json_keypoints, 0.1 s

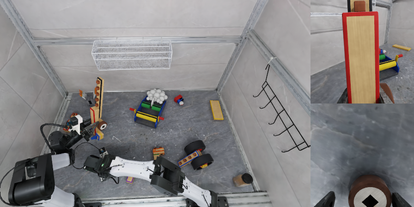R 178 171 23, 25 13 -96, 46 -89 0, 71. L 379 251 193, 71 -70 4, -70 -71 3, 31. Camera -67 -30 912, 61 -4 -79, -5 -100 2
{"right": {"points": [148.2, 155.6, 138.5, 156.9, 211.4, 23.2, 198.5, 130.2, 23.2]}, "left": {"points": [294.0, 335.1, 187.9, 361.2, 232.6, 193.4, 397.2, 268.8, 191.7]}}

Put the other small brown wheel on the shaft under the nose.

{"right": {"points": [151.2, 151.7, 132.2, 158.6, 205.2, 15.5, 200.9, 123.0, 17.1]}, "left": {"points": [294.0, 335.2, 188.1, 372.1, 243.6, 193.1, 386.2, 257.8, 192.4]}}
